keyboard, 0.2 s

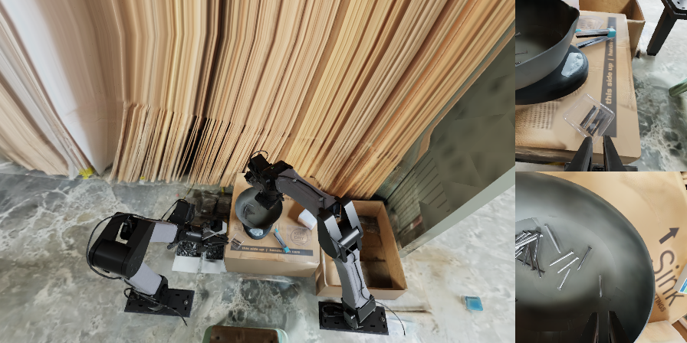R 56 914 505, 1 98 20, 66 -16 74, 11. L -107 962 366, 86 50 -1, 2 -5 -100, 12. Camera 1189, 1 82 57, 100 -1 0

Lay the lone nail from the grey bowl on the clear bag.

R> f5 w1 L> d2 f1 x1
